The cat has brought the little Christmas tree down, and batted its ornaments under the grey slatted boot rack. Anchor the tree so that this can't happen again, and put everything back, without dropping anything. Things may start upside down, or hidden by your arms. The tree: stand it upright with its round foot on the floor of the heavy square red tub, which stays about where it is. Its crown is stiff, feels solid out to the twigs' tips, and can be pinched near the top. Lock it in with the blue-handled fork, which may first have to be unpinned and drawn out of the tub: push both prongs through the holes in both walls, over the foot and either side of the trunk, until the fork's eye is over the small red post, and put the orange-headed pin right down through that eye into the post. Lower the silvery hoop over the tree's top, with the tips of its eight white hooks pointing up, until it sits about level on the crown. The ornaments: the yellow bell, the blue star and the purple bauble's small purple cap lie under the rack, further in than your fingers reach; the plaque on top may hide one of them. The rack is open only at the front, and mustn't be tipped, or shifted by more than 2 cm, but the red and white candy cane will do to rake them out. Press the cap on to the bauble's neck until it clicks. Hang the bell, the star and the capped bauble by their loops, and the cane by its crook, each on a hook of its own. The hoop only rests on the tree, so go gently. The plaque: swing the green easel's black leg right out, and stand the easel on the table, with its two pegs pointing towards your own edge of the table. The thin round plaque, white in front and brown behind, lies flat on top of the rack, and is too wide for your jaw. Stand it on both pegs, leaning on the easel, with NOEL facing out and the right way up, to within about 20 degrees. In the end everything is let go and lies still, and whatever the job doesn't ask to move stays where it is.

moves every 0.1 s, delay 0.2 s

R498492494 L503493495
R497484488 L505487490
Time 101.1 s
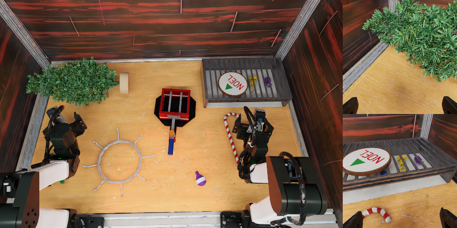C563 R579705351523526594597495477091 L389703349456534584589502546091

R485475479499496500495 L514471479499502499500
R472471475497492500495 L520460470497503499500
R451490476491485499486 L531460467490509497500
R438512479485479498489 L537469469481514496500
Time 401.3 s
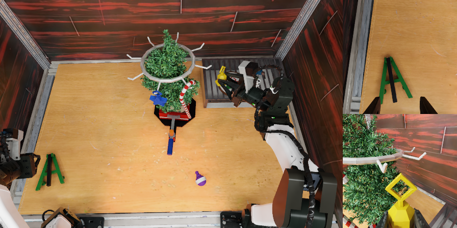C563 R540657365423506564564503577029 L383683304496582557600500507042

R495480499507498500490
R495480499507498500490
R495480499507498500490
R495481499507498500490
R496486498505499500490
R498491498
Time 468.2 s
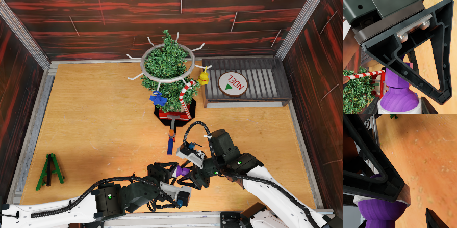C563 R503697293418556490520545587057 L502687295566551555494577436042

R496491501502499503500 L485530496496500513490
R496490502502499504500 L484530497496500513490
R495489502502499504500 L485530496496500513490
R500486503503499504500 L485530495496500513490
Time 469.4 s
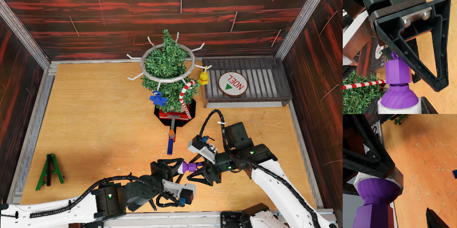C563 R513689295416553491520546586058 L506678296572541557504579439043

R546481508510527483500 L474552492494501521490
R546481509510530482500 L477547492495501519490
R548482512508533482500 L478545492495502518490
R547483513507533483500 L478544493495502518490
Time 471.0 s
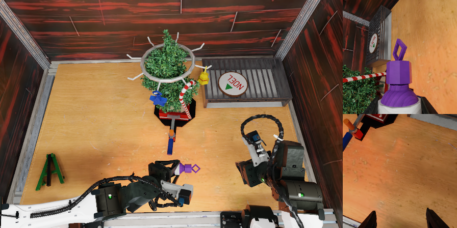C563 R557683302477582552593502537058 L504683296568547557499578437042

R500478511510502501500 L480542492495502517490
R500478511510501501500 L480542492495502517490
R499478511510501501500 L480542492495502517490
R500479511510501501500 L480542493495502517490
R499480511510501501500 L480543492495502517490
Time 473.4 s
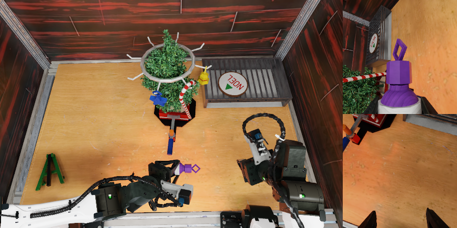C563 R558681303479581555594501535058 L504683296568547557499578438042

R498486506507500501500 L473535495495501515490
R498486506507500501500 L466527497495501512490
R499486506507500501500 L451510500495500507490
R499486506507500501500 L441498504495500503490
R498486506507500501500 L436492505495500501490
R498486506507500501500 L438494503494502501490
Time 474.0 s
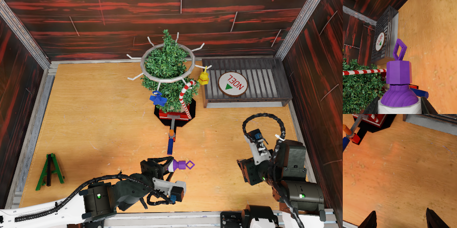C563 R558681303479581555594501535058 L497675298569540560506579439042

R498486506507500501500 L442501501492503503490
R499486506507500501500 L447507499490505504490
R499486506507500501500 L455510503489506503490
R498486506507500501500 L462506506489508500490
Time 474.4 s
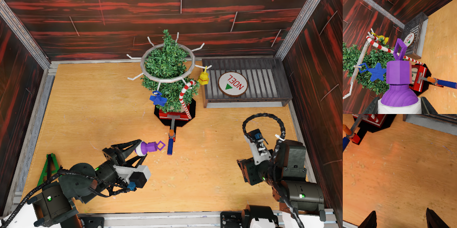C563 R558681303479581555594501535058 L475654304571521567527579445042

R498486506507500501500 L473514518488510499490
R498486506507500501500 L482525528487512498490
R499486506507500501500 L492535541487514497490
R499486506507500501500 L498539551488514494490
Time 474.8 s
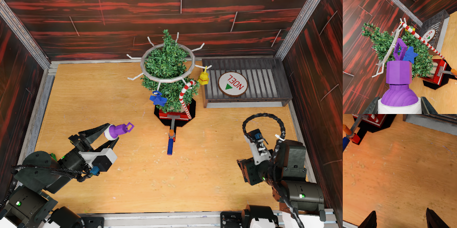C563 R558681303479581555594501535058 L457644313568512573539578451042

R498486506507500501500 L499538556489513491490
R498486506507500501500 L496535558491511489490
R498486506507500501500 L492532559492509488490
R499486506507500501500 L490525559494508488490
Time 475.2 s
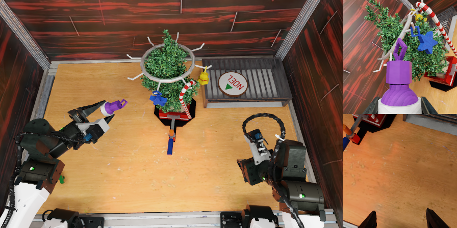C563 R558681303479581555594501535058 L452649334571510570542573447042

R499486506507500501500 L489517561496506487490
R498486506507500501500 L488515562496505487490
R498486506507500501500 L486519563495504487490
R498486506507500501500 L484524564492504487490
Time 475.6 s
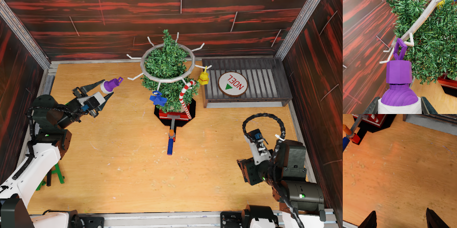C563 R558681303479581555594501535058 L447654357573501568549569446042

R499486506507500501500 L484527565491503487490
R499486506507500501500 L484530564489503487490
R498486506507500501500 L494531547488503489490
R498486506507500501500 L502533532486502491490
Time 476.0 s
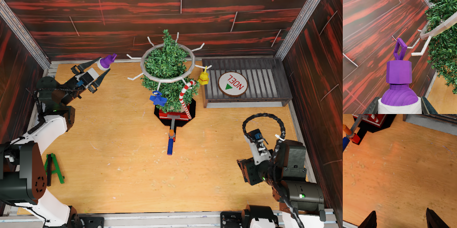C563 R558681303479581555594501535058 L441653380573487567557566450042

R498486506507500501500 L511534513485502495490
R499486506507500501500 L515533506484502497490
R499486506507500501500 L516537505484501498490
R498486506507500501500 L514538505483500498490
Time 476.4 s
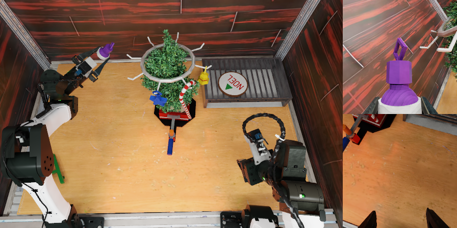C563 R558681303479581555594501535058 L441652388574480565560563451042

R498486506507500501500 L508539506483499499490
R498486506507500501500 L505540506482498499490
R499486506507500501500 L503541507482498500490
R499486506507500501500 L501541506482499500490
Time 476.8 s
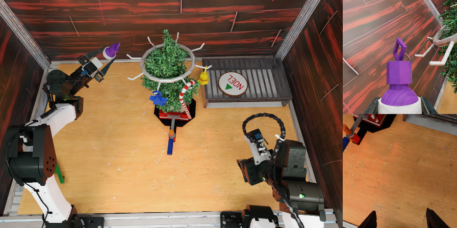C563 R558681303479581555594501535058 L446651387575479563560563450042

R498486506507500501500 L501542506482499500490
R498486506507500501500 L500542506482499500490
R498486506507500501500 L500542506482499500490
R499486506507500501500 L500542506482499500490
R499486506507500501500 L500542505482499500490
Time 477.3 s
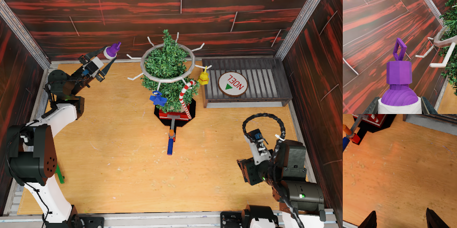C563 R558681303479581555594501535058 L446651388574478563561563451042

R498486506507500501500 L500542505482499500490
R498486506507500501500 L500542505482500500490
R498486506507500501500 L500542505482500500490
R499486506507500501500 L500542505482500500490
R499486506507500501500 L500542505482500500490
R498486506507500501500 L500542505482500500490
R498486506507500501500 L500542505482500500490
R498486506507500501500 L500542505482500500490
R499486506507500501500 L500543505482500501490
R499486506507500501500 L500539506483500501490
R498486506507500501500 L500532506485500501490
R498486506507500501500 L501528505487500500490
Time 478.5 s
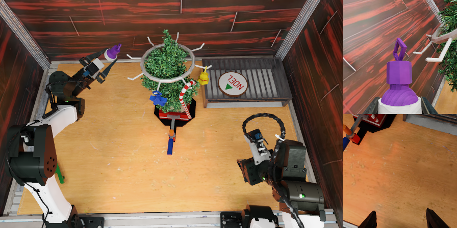C563 R558681303479581555594501535058 L446654387574480564561561449042

R498486506507500501500 L501526505488500500490
R499486506507500501500 L501526505488500500490
R499486506507500501500 L500526505488500501490
R498486506507500501500 L500526505488500501490
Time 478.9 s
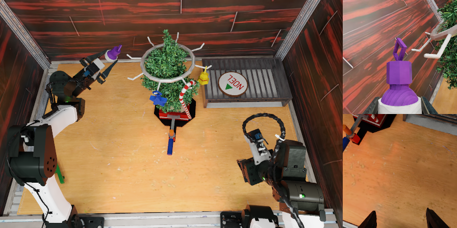C563 R558681303479581555594501535058 L446655388574482565561559447042

R498486506507500501500 L500526505489500501490
R498486506507500501500 L500525504489500501490
R499486506507500501500 L500525504489500501490
R499486506507500501500 L500524504489500501490
R498486506507500501500 L501524503489499501490
R498486506507500501500 L502523502489499501490
R498486506507500501500 L504521499489498502490
R499486506507500501500 L505517496490498503490
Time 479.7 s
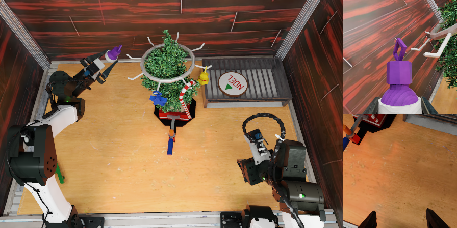C563 R558681303479581555594501535058 L446656388574482565561559447042

R499486506507500501500 L505514495490498503490
R498486506507500501500 L504510495492498503490
R498486506507500501500 L502511497492498503490
R498486506507500501500 L501515499491498502490
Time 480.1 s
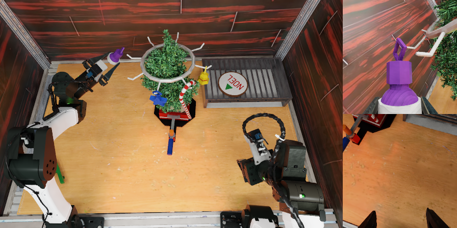C563 R558681303479581555594501535058 L448657386573485566561558446042

R499486506507500501500 L500518501491498502490
R499486506507500501500 L500518501491499502490
R498486506507500501500 L500517501492499502490
R498486506507500501500 L500516501492499502490
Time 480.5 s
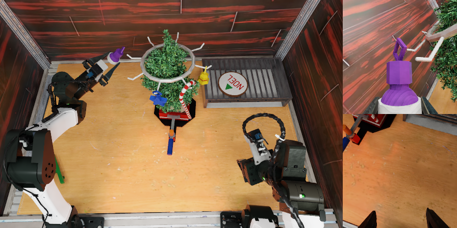C563 R558681303479581555594501535058 L448656386573485567561558447042

R498486506507500501500 L500516501492499502490
R499486506507500501500 L500516500492500502490
R499486506507500501500 L500516500492500501490
R498486506507500501500 L500515500492500501490
R498486506507500501500 L500515500492500501490
R498486506507500501500 L500515500492500501490
R499486506507500501500 L501515500492500501490
R499486506507500501500 L500515500492500501490
R498486506507500501500 L500513500493500501490
R498486506507500501500 L500512500493500501490
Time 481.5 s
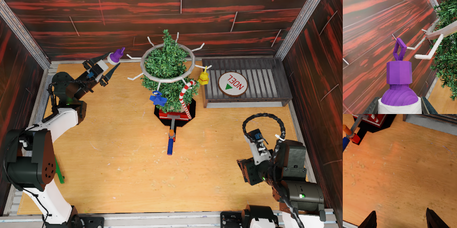C563 R558681303479581555594501535058 L448657386572486568561558446042

R498486506507500501500 L500511500493500501490
R499486506507500501500 L500511500494500501490
R499486506507500501500 L500511500494500501490
R498486506507500501500 L500510500494500501490
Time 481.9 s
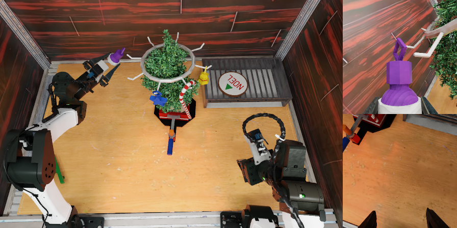C563 R558681303479581555594501535058 L448657386572487568561557446042

R498486506507500501500 L501510500494500501490
R498486506507500501500 L500510500494500501490
R499486506507500501500 L500511500494500501490
R499486506507500501500 L501510500494500501490
R498486506507500501500 L501510500494500501490
R498486506507500501500 L500510500494500501490
R498486506507500501500 L500510500494500501490
R499486506507500501500 L502511499495500501490
R499486506507500501500 L503511499494500501490
R498486506507500501500 L504512498494500501490
R498486506507500501500 L504511498495500501490
R498486506507500501500 L503511498495500501490
R499486506507500501500 L502510499495499501490
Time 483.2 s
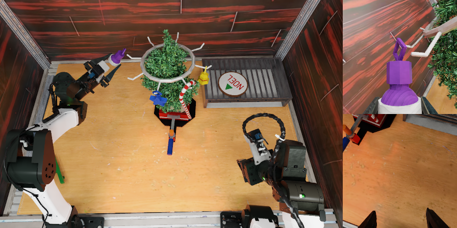C563 R558681303479581555594501535058 L449658385573488568561557445042

R499486506507500501500 L501509499496499501490
R498486506507500501500 L501508499496499501490
R498486506507500501500 L501507499496500501490
R498486506507500501500 L501506499497500501490
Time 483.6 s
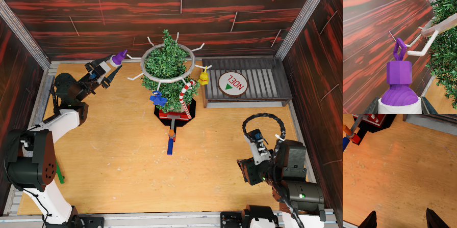C563 R558681303479581555594501535058 L449659385572488568561556444042

R499486506507500501500 L501506499497500501490
R499486506507500501500 L501506499496500501490
R498486506507500501500 L501506499496500501490
R498486506507500501500 L501506499496500501490
R498486506507500501500 L501506500496500501490
R499486506507500501500 L501507500496500501490
R499486506507500501500 L500507500496500501490
R498486506507500501500 L500507500496500501490
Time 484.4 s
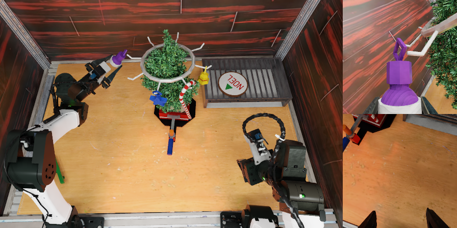C563 R558681303479581555594501535058 L450659385572488568561556444042

R498486506507500501500 L500507500497500501490
R498486506507500501500 L500507500497500501490
R499486506507500501500 L500507500497500501490
R499486506507500501500 L500507500497500501490
R498486506507500501500 L500507500497500501490
R498486506507500501500 L500507500497500501490
R498486506507500501500 L500506500497500501490
R499486506507500501500 L500505500
R499486506507500501500 L500503500
R498486506507500501500
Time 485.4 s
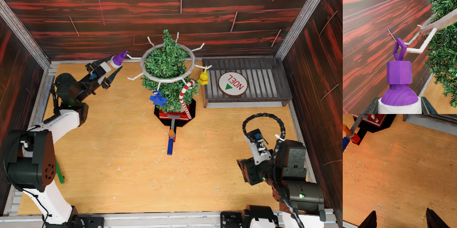C563 R558681303479581555594501535058 L450660385572490568561555443042

R498486506507500501500
R498486506507500501500
R499486506507500501500
R499486506507500501500
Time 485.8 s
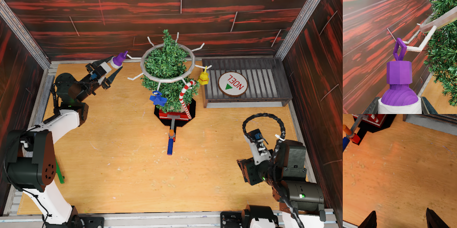C563 R558681303479581555594501535058 L450661385572491568561555443042

R498486506507500501500
R498486506507500501500 L501500499
R498486506507500501500 L502500499
R499486506507500501500 L504500498
R499486506507500501500 L506501498
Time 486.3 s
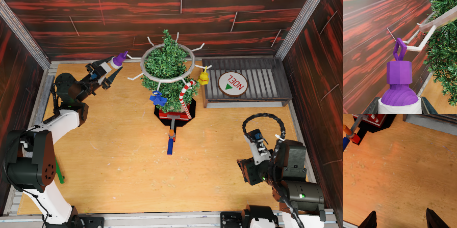C563 R558681303479581555594501535058 L450661385572491568561555443042

R498486506507500501500 L507502498
R498486506507500501500 L506503498
R498486506507500501500 L504503499
R499486506507500501500 L503502500
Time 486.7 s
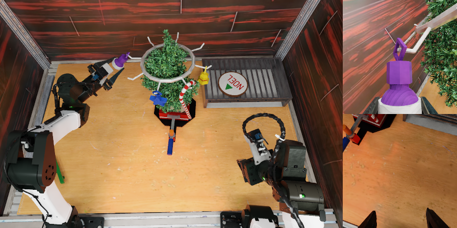C563 R558681303479581555594501535058 L451662384573491568560555442042

R499486506507500501500 L502500500
R498486506507500501500 L502499500
R498486506507500501500
R498486506507500501500 L501498501
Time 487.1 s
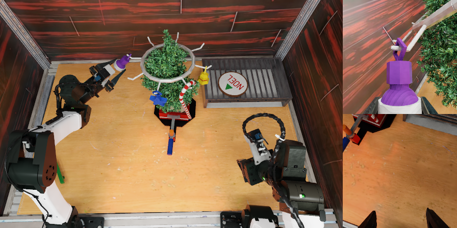C563 R558681303479581555594501535058 L452663384573492568560554441042

R499486506507500501500 L501497501
R499486506507500501500 L501497501
R498486506507500501500 L501498501
R498486506507500501500 L501498500
R498486506507500501500 L501498501
R499486506507500501500 L501498501
R499486506507500501500 L501497501
R498486506507500501500 L500497501
R498486506507500501500 L500497501
R498486506507500501500 L500497501
R499486506507500501500 L500497501
R499486506507500501500 L500498501
R498486506507500501500 L500498501
R498486506507500501500
R498486506507500501500
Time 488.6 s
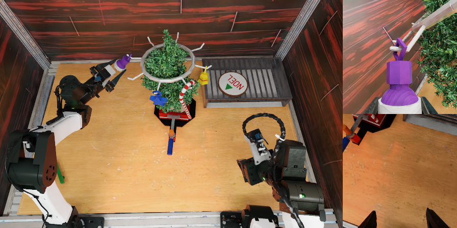C563 R558681303479581555594501535058 L453663384573492568561554442042

R499486506507500501500
R499486506507500501500
R498486506507500501500
R498486506507500501500 L501502501
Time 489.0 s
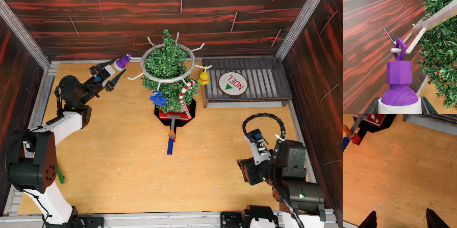C563 R558681303479581555594501535058 L452662384572491568561555443042

R498486506507500501500 L501502501
R499486506507500501500 L501502501
R499486506507500501500 L500502501
R498486506507500501500 L500502501
R498486506507500501500 L500503501
R498486506507500501500 L500502501
R499486506507500501500 L500503501
R499486506507500501500 L501504500
R498486506507500501500 L502506499
R498486506507500501500 L503508498498499499490
R498486506507500501500 L504510498498499497490
R499486506507500501500 L504511499497500495490
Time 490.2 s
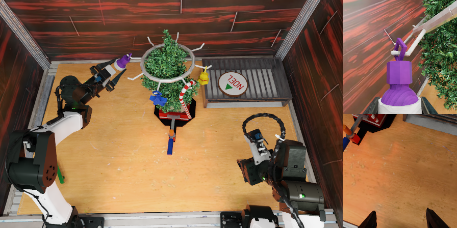C563 R558681303479581555594501535058 L453662383572490568561555443042

R499486506507500501500 L503509500497500493490
R498486506507500501500 L503512501496500492490
R498486506507500501500 L503514500495500493490
R498486506507500501500 L503513500495500493490
